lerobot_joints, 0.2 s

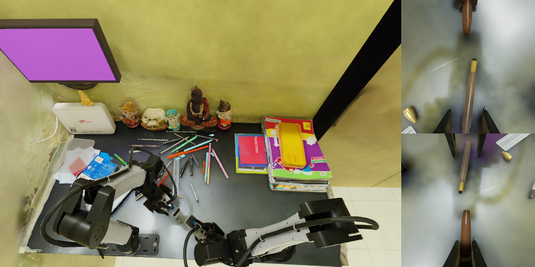R joints 101 60 11 -9 30 39, 42 -8 21, 40 55 -73, 80 -59 -1, 12. L joints -18 85 34 -51 29 112, 124 105 17, -31 -41 -86, -80 60 0, 32. Camera -90 -41 906, 53 3 -84, 2 -100 -2
{"right_j1.pos": 101.0, "right_j2.pos": 59.8, "right_j3.pos": 10.6, "right_j4.pos": -8.8, "right_j5.pos": 30.5, "right_j6.pos": 39.0, "right_grip.pos": 13, "left_j1.pos": -17.8, "left_j2.pos": 85.0, "left_j3.pos": 34.1, "left_j4.pos": -50.6, "left_j5.pos": 29.4, "left_j6.pos": 112.2, "left_grip.pos": 35}

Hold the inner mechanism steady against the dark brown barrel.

{"right_j1.pos": 100.3, "right_j2.pos": 60.3, "right_j3.pos": 10.8, "right_j4.pos": -9.3, "right_j5.pos": 29.4, "right_j6.pos": 37.6, "right_grip.pos": 8, "left_j1.pos": -17.5, "left_j2.pos": 85.3, "left_j3.pos": 33.9, "left_j4.pos": -50.4, "left_j5.pos": 29.5, "left_j6.pos": 111.4, "left_grip.pos": 34}
